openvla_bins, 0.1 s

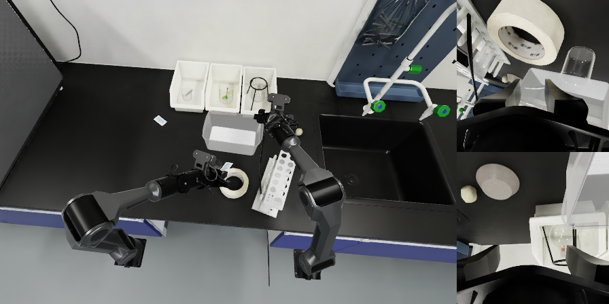R 186 -142 970, 15 -26 95, -97 -20 10, 82. L -28 78 898, 59 -13 80, -80 -23 55, 30. Camera 922, 2 -50 -87

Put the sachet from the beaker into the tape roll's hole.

128 128 128 128 128 128 247 131 131 126 121 123 139 75
